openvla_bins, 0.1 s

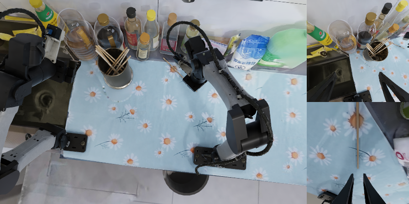R 160 -74 994, 0 20 98, 73 -67 14, 23. L -270 -130 776, 23 -40 89, 93 36 -8, 93. Camera 1021, 0 -20 -98

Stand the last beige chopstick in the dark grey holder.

128 131 137 128 128 128 66 128 128 128 128 128 128 255
